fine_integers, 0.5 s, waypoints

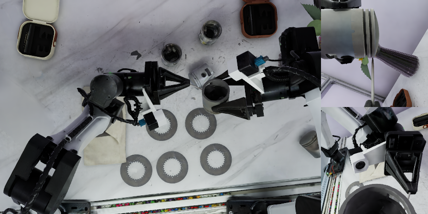R 329 -122 260, -13 92 -36, 92 -3 -39, 57. L 363 -58 197, 0 -99 13, -39 -12 -91, 2. Camera 274 12 865, 5 -2 -100, -1 -100 2
32854,-12230,25963,-16085,-11849,-6565,5698,36259,-5826,19690,3801,-18567,21132,209

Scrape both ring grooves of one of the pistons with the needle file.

32881,-12212,25980,-16069,-11829,-6572,1651,36026,-5754,19650,5444,-17296,19489,0
